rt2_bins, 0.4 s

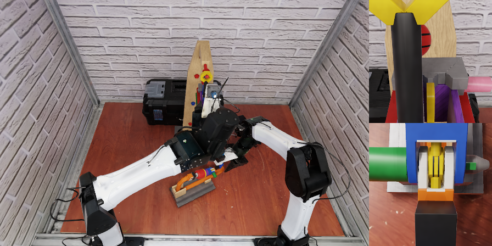R 293 -114 89, -26 46 -85, 88 47 -1, 35. L 339 -12 418, 99 -1 -15, -1 -100 0, 42. Camera -116 65 887, 63 -1 -78, 1 -100 1

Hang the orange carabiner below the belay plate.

0 125 133 120 128 128 128 156 128 128 128 128 128 128 255
